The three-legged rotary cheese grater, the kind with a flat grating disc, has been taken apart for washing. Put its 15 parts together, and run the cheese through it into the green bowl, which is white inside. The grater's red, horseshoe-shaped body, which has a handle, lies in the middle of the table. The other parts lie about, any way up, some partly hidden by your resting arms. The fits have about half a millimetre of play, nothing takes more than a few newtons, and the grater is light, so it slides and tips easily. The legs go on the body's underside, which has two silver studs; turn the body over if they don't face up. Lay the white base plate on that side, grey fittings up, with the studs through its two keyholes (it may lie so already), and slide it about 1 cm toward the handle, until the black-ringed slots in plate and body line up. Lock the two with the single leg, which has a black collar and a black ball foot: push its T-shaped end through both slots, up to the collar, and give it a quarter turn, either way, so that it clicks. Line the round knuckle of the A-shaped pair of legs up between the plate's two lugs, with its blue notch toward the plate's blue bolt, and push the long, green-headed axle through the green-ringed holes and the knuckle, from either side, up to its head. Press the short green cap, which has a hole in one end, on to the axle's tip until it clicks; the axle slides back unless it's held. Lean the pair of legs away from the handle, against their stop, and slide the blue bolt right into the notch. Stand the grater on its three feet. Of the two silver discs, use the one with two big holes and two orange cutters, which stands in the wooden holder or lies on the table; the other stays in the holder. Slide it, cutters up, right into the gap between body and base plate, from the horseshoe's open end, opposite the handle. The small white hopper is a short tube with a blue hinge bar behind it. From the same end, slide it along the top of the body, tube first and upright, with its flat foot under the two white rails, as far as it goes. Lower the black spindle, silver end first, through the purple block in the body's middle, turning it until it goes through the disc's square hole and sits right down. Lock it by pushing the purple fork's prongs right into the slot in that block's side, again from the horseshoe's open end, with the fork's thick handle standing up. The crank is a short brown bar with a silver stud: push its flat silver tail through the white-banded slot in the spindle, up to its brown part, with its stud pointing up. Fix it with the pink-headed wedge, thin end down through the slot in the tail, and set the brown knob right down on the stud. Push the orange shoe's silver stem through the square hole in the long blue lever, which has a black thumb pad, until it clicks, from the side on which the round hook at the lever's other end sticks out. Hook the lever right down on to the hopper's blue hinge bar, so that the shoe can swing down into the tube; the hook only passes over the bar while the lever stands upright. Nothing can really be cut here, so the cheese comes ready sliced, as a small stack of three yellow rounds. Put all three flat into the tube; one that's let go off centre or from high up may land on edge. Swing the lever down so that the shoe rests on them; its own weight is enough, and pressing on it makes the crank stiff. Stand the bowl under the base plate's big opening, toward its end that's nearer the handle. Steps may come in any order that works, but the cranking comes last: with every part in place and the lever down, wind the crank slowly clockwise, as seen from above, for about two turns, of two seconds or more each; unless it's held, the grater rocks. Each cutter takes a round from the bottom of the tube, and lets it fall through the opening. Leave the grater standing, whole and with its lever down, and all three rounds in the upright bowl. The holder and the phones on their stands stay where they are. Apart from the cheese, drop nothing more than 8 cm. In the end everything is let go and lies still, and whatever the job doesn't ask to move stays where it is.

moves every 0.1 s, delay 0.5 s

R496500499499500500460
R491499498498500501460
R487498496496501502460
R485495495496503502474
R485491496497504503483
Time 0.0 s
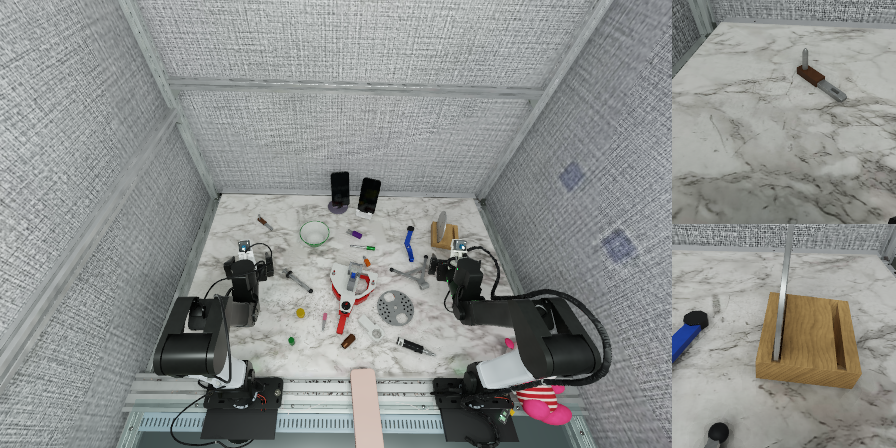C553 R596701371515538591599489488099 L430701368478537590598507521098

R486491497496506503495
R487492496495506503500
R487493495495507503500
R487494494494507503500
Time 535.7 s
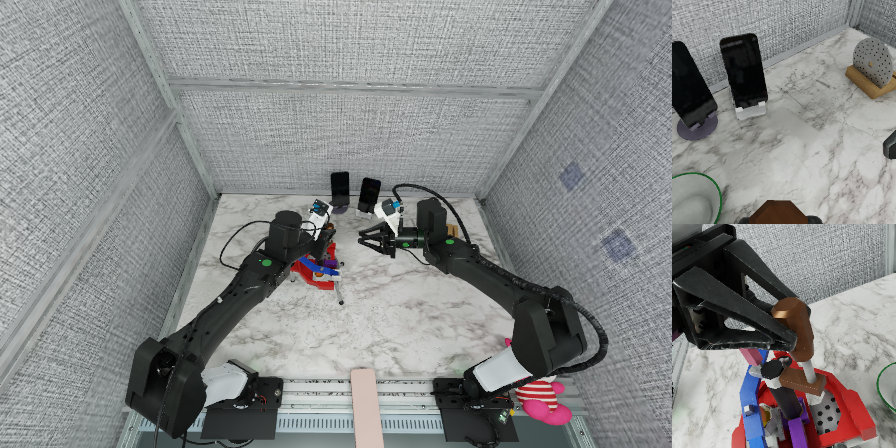C553 R515658357403522514519527594024 L496656363559539571577500436022

L501505501
L501503501
L500502502
L500502501
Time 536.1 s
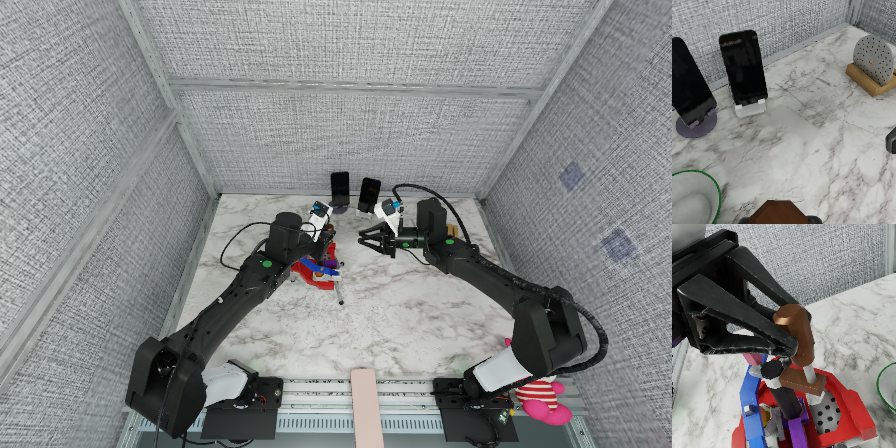C553 R515658357403522514519527594024 L496657363559539571577500436022

L500502501
L500502500
hold
hold
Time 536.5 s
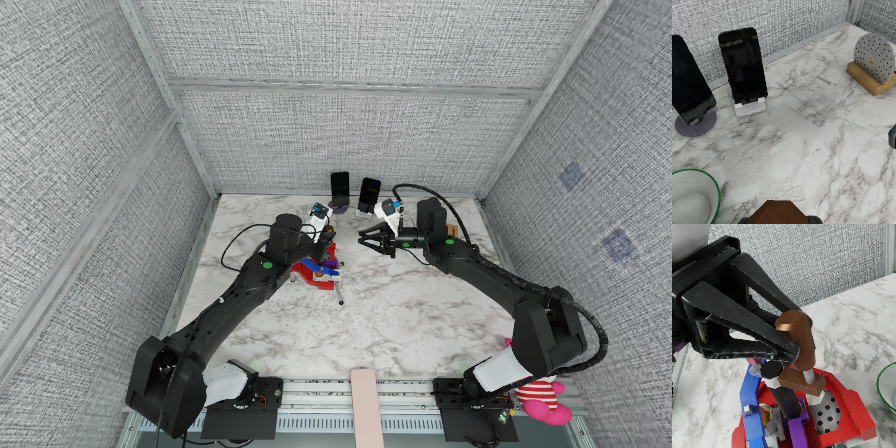C553 R515658357403522514519527594024 L496658363559539571577500436022

hold
hold
L500505501499501500490
L499509501
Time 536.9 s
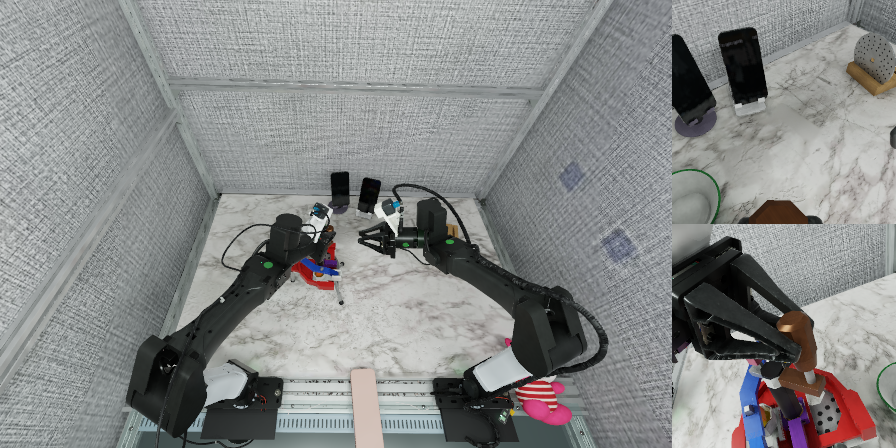C553 R515658357403522514519527594024 L496658364559539571577500436022

L499511501500502500490
L499507500
L500503500
L501502500
L501504500
L500506500
L500504501
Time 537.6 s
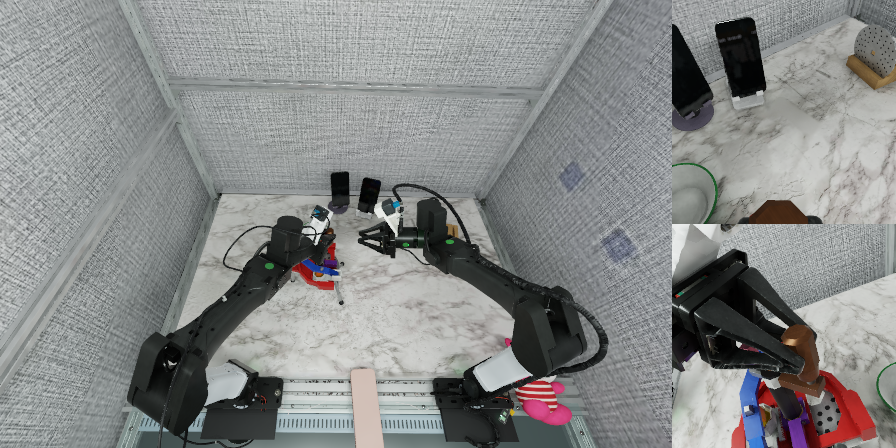C553 R515658357403522514519527594024 L496662363559541570577499436022

L500503500
L500502500
L500502500
L500502500
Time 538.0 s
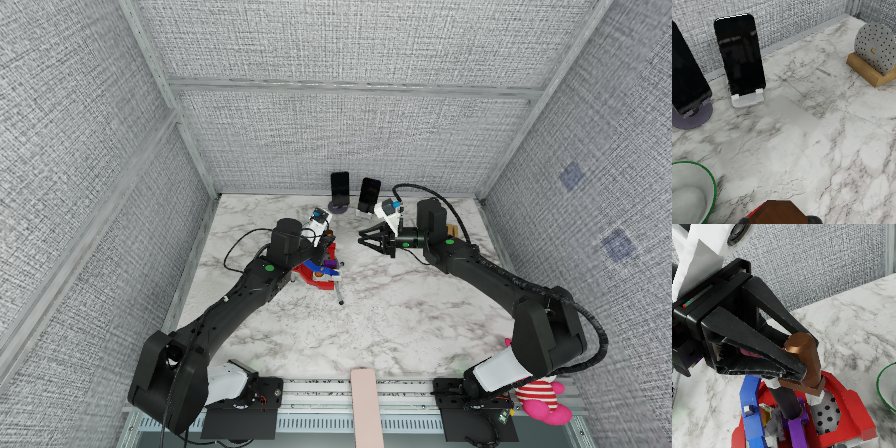C553 R515658357403522514519527594024 L496664363559540570576500435022

L500503499
L500502499
L499502499
L499502500
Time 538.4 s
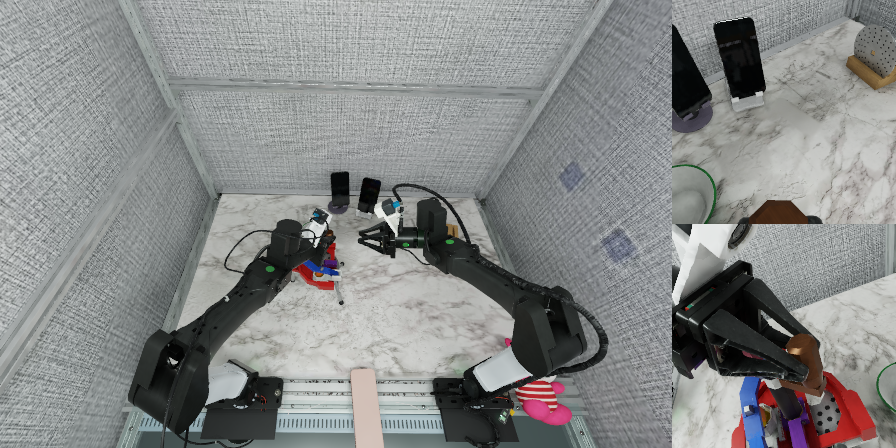C553 R515658357403522514519527594024 L496664364560538570576500435022

L499503500
L500502499
L500502499
L500502499
L500501500499500500514
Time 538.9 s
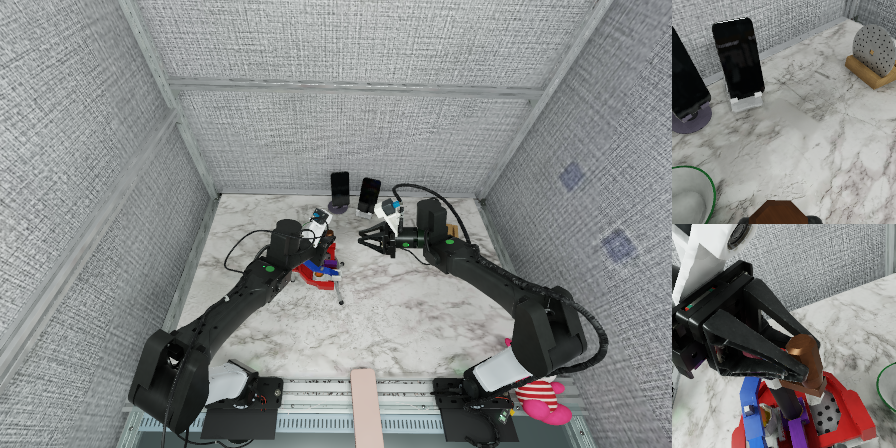C553 R515658357403522514519527594024 L496664364560538570576500435022

L500500500500500500507
L500500500500500500506
hold
L498495497
L496491495
L492484491
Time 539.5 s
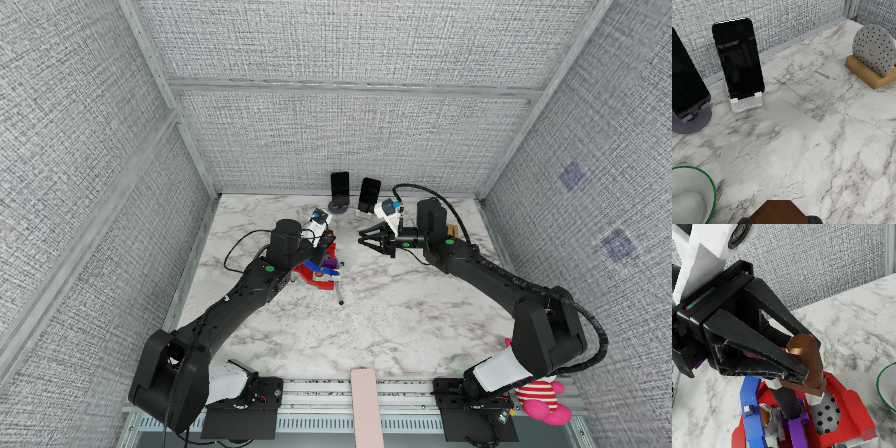C553 R515658357403522514519527594024 L496664364560539570576500434031

L489476488
L487468486
L488464485
L488465485
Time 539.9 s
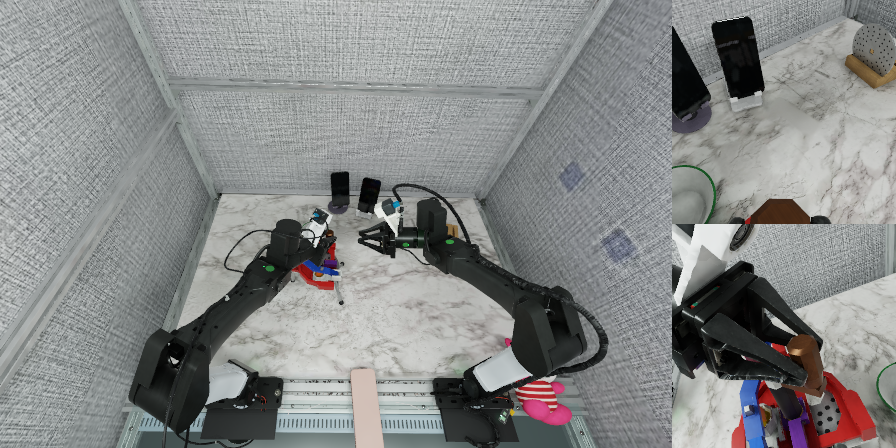C553 R515658357403522514519527594024 L496664364560539569576500434029

L487469485
L489473491499500500500
L491475498497499500500
L494475505496499501500
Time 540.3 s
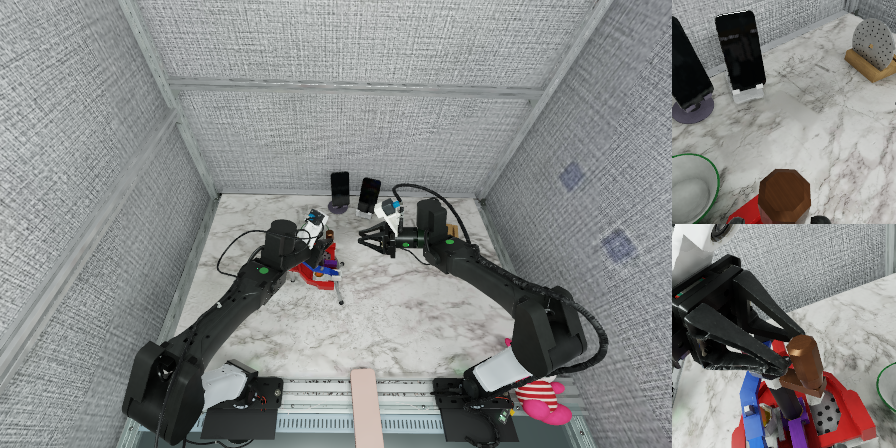C553 R515658357403522514519527594024 L492660360560540569576500435029

L496479510494498501500
L496485513492498502500
L495487514491498502500
L493489516490497501500
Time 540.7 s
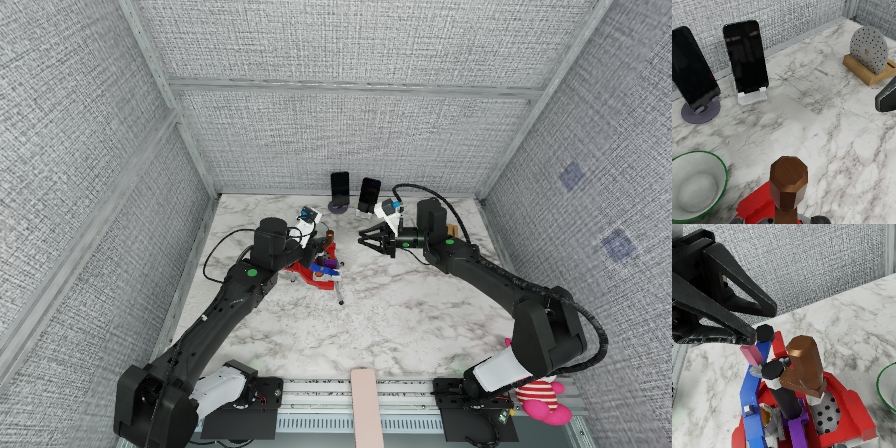C553 R515658357403522514519527594024 L489654358559540570576499436029

L493490517489496501500
L492495519487496501500
L491498521486495501500
L488504523484494500500
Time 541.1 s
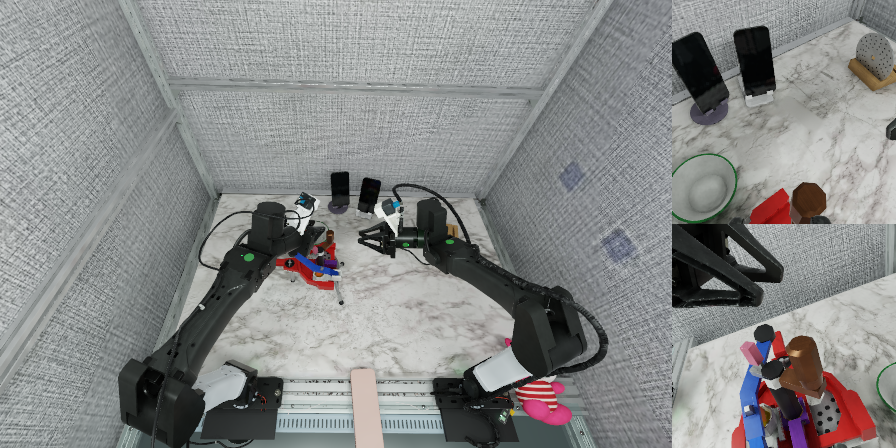C553 R515658357403522514519527594024 L488649363557546569578497438029

L486508523482494500500
L484515524481493500500
L483519524480493499500
L486518516483494499500
